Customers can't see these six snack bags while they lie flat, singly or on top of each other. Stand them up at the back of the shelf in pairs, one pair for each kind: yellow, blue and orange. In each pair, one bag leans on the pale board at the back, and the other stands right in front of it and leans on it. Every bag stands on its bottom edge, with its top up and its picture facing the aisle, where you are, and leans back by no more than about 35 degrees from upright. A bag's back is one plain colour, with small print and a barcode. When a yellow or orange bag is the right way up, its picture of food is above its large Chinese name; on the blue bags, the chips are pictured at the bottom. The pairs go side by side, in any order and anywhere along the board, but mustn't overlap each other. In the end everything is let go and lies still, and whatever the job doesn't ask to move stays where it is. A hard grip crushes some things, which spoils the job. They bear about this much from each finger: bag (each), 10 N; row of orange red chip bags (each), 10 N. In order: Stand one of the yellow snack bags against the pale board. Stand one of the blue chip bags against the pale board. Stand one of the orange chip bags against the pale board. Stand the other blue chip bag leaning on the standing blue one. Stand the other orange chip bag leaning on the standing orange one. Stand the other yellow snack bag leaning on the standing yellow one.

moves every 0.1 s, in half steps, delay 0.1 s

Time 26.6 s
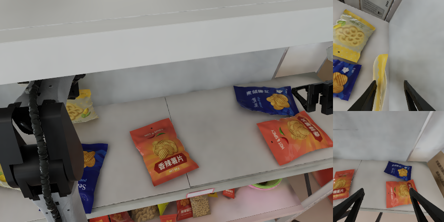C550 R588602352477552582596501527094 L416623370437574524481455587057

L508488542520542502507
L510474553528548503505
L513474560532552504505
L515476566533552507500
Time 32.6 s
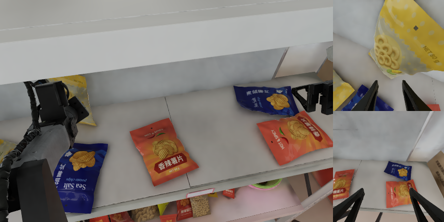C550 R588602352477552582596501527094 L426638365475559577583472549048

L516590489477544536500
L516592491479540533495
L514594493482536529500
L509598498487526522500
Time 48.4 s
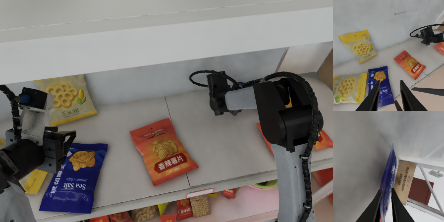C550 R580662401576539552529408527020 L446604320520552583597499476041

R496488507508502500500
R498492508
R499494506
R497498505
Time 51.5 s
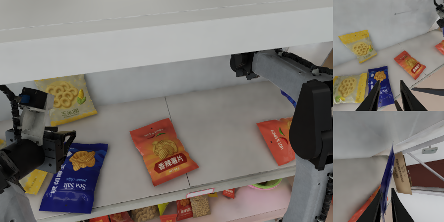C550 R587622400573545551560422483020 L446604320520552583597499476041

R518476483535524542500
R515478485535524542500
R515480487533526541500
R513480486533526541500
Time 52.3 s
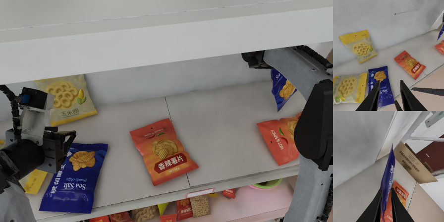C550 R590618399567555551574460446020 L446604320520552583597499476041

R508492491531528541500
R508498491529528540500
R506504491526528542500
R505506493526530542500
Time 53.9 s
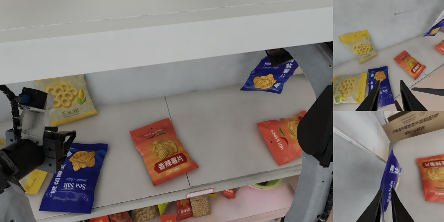C550 R590612400552567553527546415020 L446604320520552583597499476041

R500534508494508511500
R502530502492504509500
R505526497491502504500
R505526493489500502500
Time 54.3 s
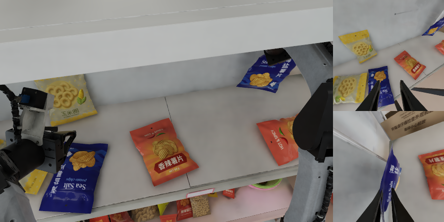C550 R590613403551568552521549415020 L446604320520552583597499476041

R505526493489500502500
R505526495489500502500
R505524495491500502500
R505518497494500501500
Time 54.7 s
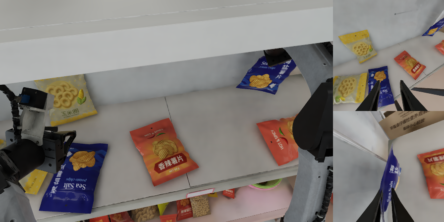C550 R590615402551570551521547414020 L446604320520552583597499476041

R502510498
R500504498
R498504500
hold
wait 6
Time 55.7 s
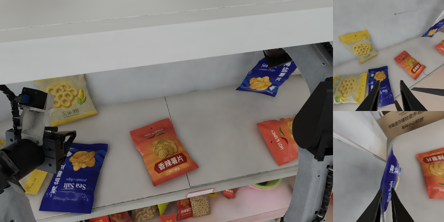C550 R590616402551571549520546413020 L446604320520552583597499476041

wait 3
R501500506500496498500
R502502513501492496500
R500508529502482492500
R501508545503472486500
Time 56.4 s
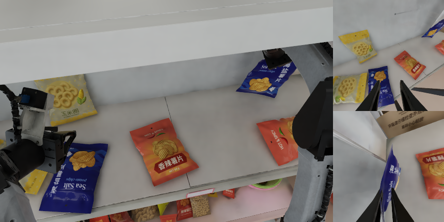C550 R590618402551571549522544413020 L446604320520552583597499476041

R501508557505464483500
R503504568508460479500
R505508556507468483500
R508512540507476487500
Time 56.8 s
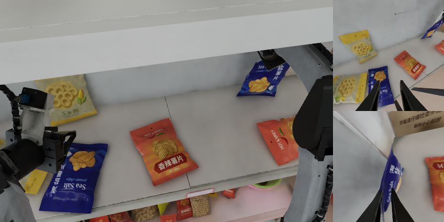C550 R589621408547567557538543418020 L446604320520552583597499476041

R507508526504486491514
R507508514499490494511
R505506503497494495506
R505502505
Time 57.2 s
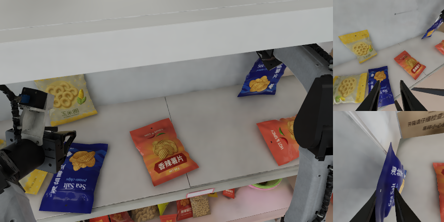C550 R590622412546564562545543422031 L446604320520552583597499476041

R503502505
R503500505
R504504511502496500518
R505506517500498500518
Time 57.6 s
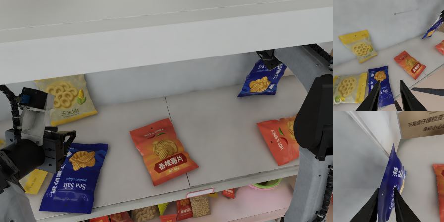C550 R590622412546564562546542422035 L446604320520552583597499476041

R503510525500498500526
R502514531500500500516
R498504528503494505509
R496490522507490507500
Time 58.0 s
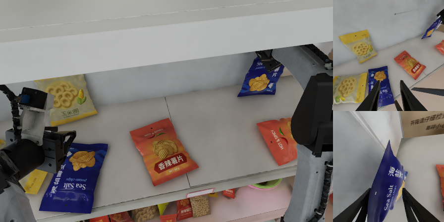C550 R591626416545564562547541422064 L446604320520552583597499476041

R487472524511480514500
R477462532517470520500
R471456535524462523505
R466450538529456526505
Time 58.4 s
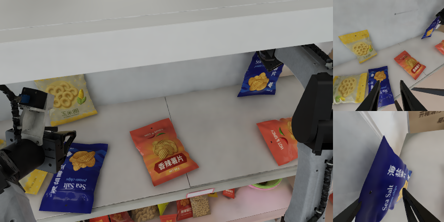C550 R590627418536566566550546427065 L446604320520552583597499476041

R467446534536456525500
R467434534542456527500
R469428533546456525500
R471422535550454524500
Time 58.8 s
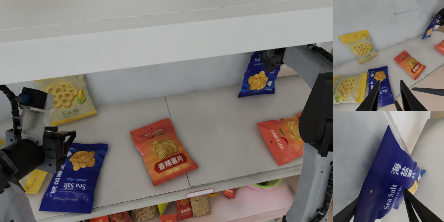C550 R587628423514562577555560442069 L446604320520552583597499476041

R475418524547458520500
R477412512544462515500
R484404476531476508500
R492398449522486502500
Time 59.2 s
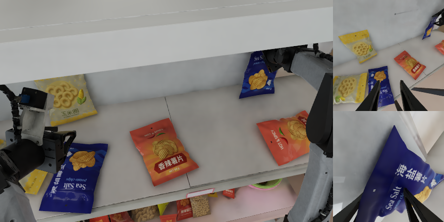C550 R587627426495551586555573460069 L446604320520552583597499476041

R496396438515494497500
R501402441511498496500
R502424447505500495500
R502454449496500497500
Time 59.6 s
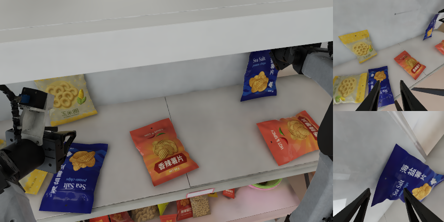C550 R587615417493546589557575466069 L446604320520552583597499476041

R503472454495502497500
R502476458
R501470462496502497500
R503464466
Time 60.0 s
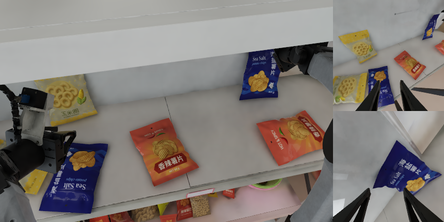C550 R588616413494550587557573462069 L446604320520552583597499476041

R504458470
R504458468500502498500
R504462470
R501464474
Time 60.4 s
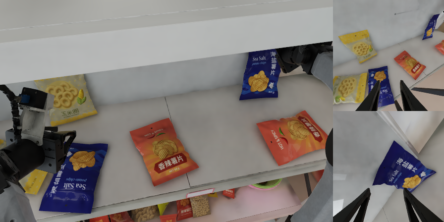C550 R589615410495551586557572460069 L446604320520552583597499476041

R500466480
R499468484
R497468485
R499468485
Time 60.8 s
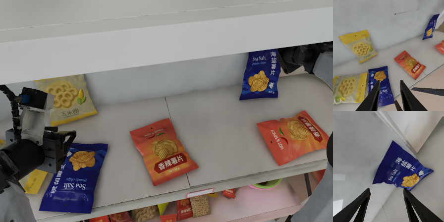C550 R589614409495552585557572460069 L446604320520552583597499476041

R498470487
R499480494
R500494498
R500506500
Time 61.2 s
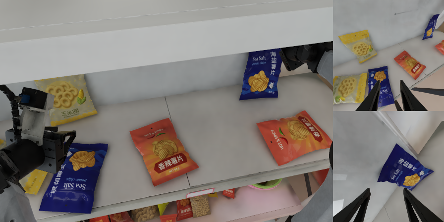C550 R588610407495550587557572462069 L446604320520552583597499476041

R500508502
R500506502
R500506502
R500506502
R500506502
R500506502
R500504502
R500504502
R501510496497500495500
R500514492494502491500
R500526478485500481500
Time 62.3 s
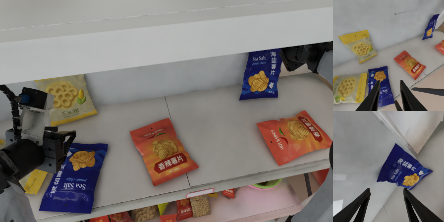C550 R589611407496551586558571460069 L446604320520552583597499476041

R499530463479500471500
R501536451472498464500
R495532444471496460500
R495524442470494455500
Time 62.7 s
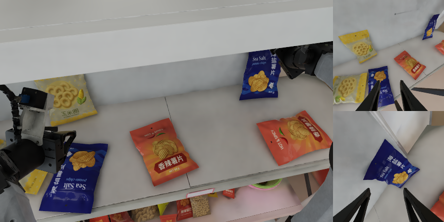C550 R590618402504561580566559452069 L446604320520552583597499476041

R498524440470492455500
R501524441468490455496
R504530440468490455500
R503530442466488457500
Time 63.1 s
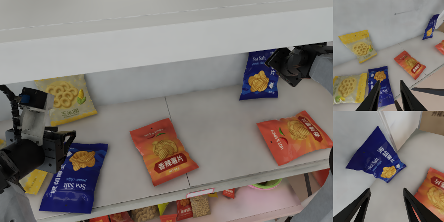C550 R590624395514570570578536448067 L446604320520552583597499476041

R501528441466486457500
R501522443468486457500
R503524442468484457500
R503522442467484459500
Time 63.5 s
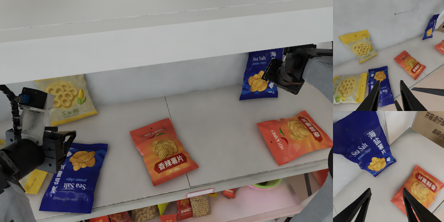C550 R590630387524578558586510451066 L446604320520552583597499476041

R505520444467484459500
R505518446467482459495
R505520446465482458495
R505518446465480458500
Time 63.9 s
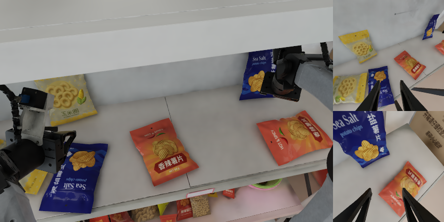C550 R590636380534581547590485459062 L446604320520552583597499476041

R504518448467480461500
R504520448465480460500
R506518448467480461500
R506516450467478461500
